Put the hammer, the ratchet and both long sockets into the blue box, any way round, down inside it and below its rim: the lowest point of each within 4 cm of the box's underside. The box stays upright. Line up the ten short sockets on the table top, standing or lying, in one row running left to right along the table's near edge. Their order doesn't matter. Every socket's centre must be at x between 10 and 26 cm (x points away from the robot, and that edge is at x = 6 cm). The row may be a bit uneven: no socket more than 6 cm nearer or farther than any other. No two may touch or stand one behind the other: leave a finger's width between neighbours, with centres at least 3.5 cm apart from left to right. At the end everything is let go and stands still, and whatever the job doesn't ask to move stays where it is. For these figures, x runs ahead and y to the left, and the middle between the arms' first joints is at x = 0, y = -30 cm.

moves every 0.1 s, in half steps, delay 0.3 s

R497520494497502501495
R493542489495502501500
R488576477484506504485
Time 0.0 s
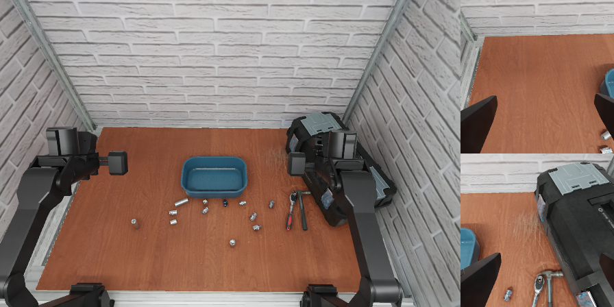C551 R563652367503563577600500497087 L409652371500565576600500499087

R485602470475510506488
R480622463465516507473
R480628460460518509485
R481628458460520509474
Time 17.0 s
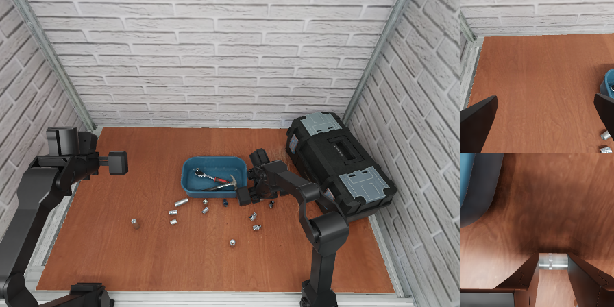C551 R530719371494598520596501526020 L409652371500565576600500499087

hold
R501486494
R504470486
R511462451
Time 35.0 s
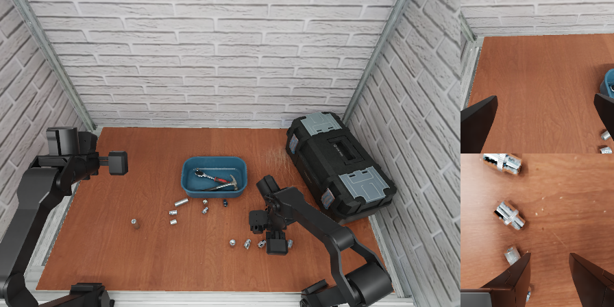C551 R536711339499599510498490599033 L409652371500565576600500499087

R438490538523414477500
R437492539522414474500
R435492543523416469500
R433494542522418467500
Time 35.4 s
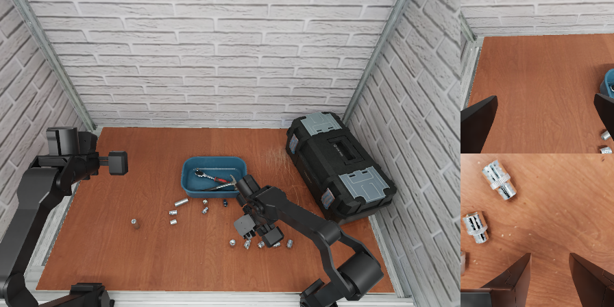C551 R523709347499597525440480578033 L409652371500565576600500499087

R427492545522424467500
R422492549522430467500
R436494541514452476500
R452496530509470485500
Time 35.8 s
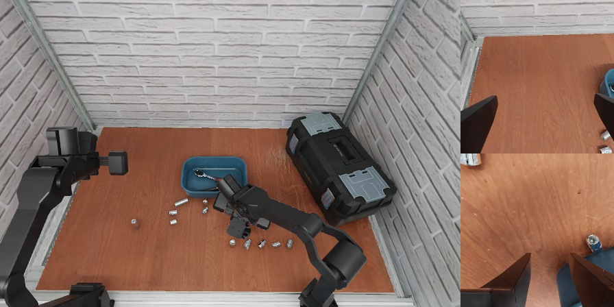C551 R509708356499592538405488528033 L409652371500565576600500499087

R477498515503488495500
R494502503
hold
hold
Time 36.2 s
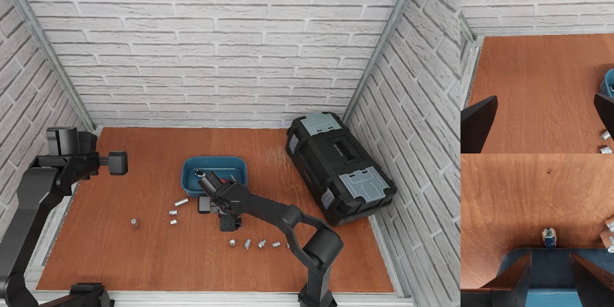C551 R497707363499589546400500497033 L409652371500565576600500499087

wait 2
R499516509
R500532516
R498540522
R499540521
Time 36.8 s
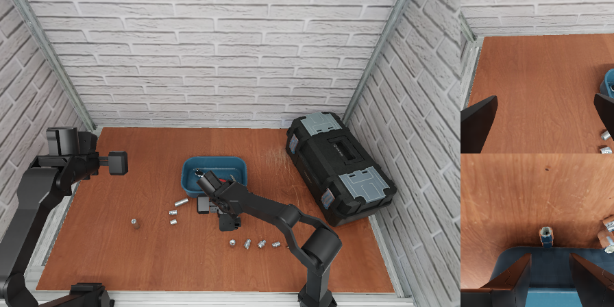C551 R497707364498589546400501496033 L409652371500565576600500499087

R499530518
R499524513
R499516509
R498510508
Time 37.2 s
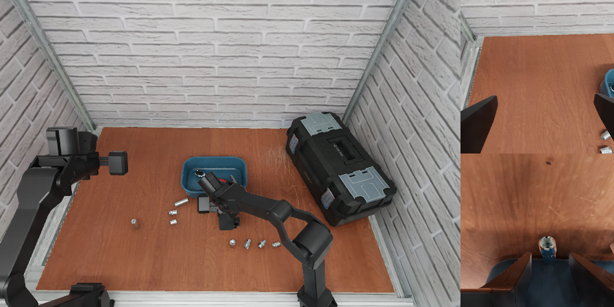C551 R496715367499589546400500496033 L409652371500565576600500499087

R500506504501500498467
R499502502501500498467
R500500500500500500481
R499500502500500500489
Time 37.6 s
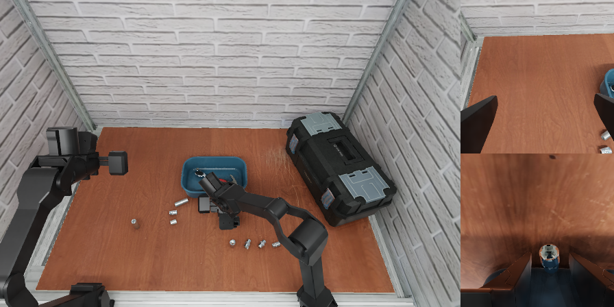C551 R496718369499589546400501496026 L409652371500565576600500499087

R500500500500500500489
R500500500500500500489
hold
R501486491
R500468481
R493464449494526503490
R490470422487554506490
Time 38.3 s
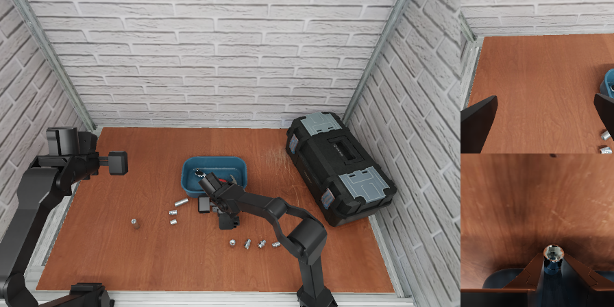C551 R497718369499589546400501496012 L409652371500565576600500499087

R488478418484576507490
R490486427485584505490
R492492430492586502490
R492496430496588500490
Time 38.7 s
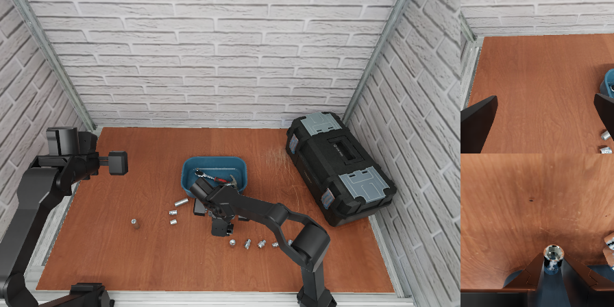C551 R495712358508591540402500519012 L409652371500565576600500499087

R491502429501586494490
R491506425503588490490
R492516430506570490490
R492524439507554492490
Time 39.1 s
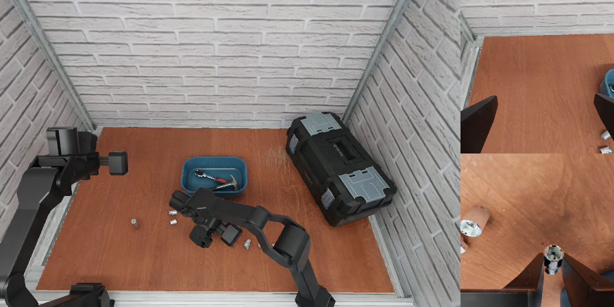C551 R494710344529592525430502572012 L409652371500565576600500499087

R495530465503526495490
R496530486501510498490
R501526498
R500518500
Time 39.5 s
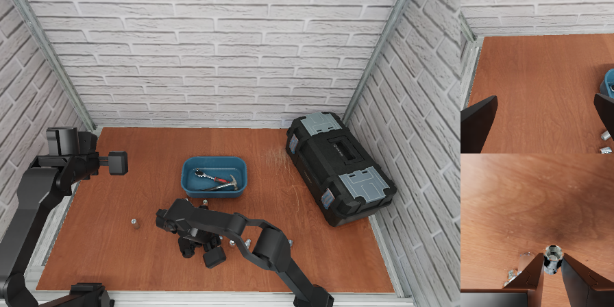C551 R493713332543589515465501594012 L409652371500565576600500499087

R500508500500500500514
R500504500500500500514
R502502501500500500513
hold
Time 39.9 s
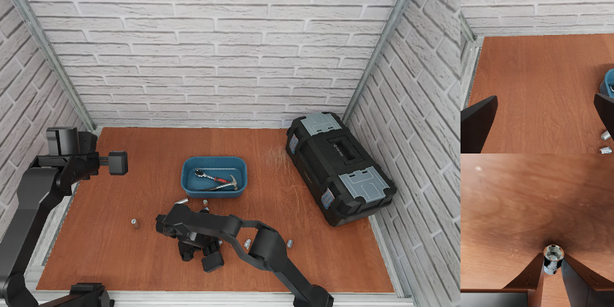C551 R493717330544589513470501595012 L409652371500565576600500499087

hold
hold
hold
R503484499 L505518491497500501500
